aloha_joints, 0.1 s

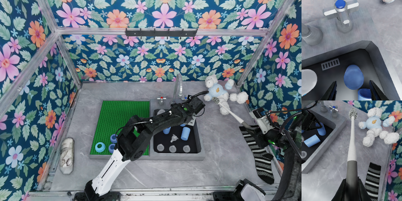R joints -39 51 55 -59 -39 -57, 233 -355 240, 71 20 -67, 44 -88 20, 19. L joints -53 133 114 -39 -19 -28, 391 -115 93, 55 -19 -82, -33 -94 0, 52. Camera -116 86 856, 63 -2 -77, -1 -100 1
[-0.924, 2.329, 1.985, -0.675, -0.333, -0.487, 0.54, -0.679, 0.884, 0.961, -1.026, -0.673, -0.992, 0.19]

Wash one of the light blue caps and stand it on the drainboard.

[-0.919, 2.368, 1.966, -0.628, -0.329, -0.485, 0.55, -0.679, 0.884, 0.961, -1.026, -0.673, -0.992, 0.00]
